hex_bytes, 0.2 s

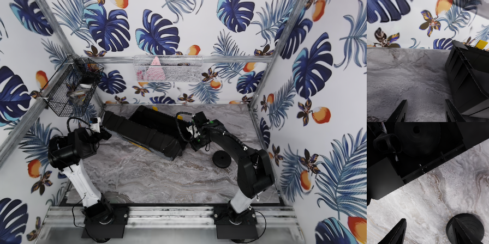R 76 761 451, -17 96 24, 81 0 59, 62. L -465 812 614, 44 19 88, 88 -27 -38, 50. Camera 894, 0 78 63, 100 0 0

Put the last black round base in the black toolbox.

5FB94D81E67681D98F540800800800800800800763
